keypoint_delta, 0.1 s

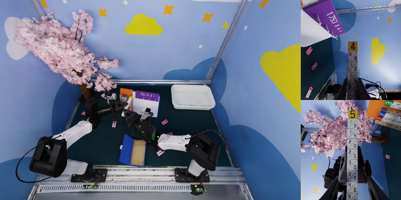R -136 628 413, -68 -8 73, -5 100 6, 45. L -143 624 467, 94 3 33, 5 -100 -6, 16. Camera 894, 1 78 63, 100 -1 0

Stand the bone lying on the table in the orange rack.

R499499499499544505504455499 L500500500499516501501485499
